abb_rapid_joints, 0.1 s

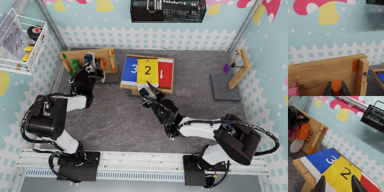R joints 55 82 30 54 25 -29, 296 -8 234, 87 50 1, 43 -77 47, 37. L joints -8 94 36 58 -1 0, 458 243 217, 99 -12 0, -12 -99 -1, 14. Camera -139 -19 922, 48 2 -87, 4 -100 0
T_ROB_R: MoveAbsJ [54.9,82.3,30.4,53.6,25.1,-29.0], vmax, fine, tool0;
T_ROB_R: g_MoveTo 37.0;
T_ROB_L: MoveAbsJ [-7.9,93.6,36.3,57.8,-0.5,0.4], vmax, fine, tool0;
T_ROB_L: g_MoveTo 13.8;

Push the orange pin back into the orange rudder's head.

T_ROB_L: MoveAbsJ [-7.9,93.6,36.3,58.0,-0.5,0.4], vmax, fine, tool0;
T_ROB_L: g_MoveTo 30.0;
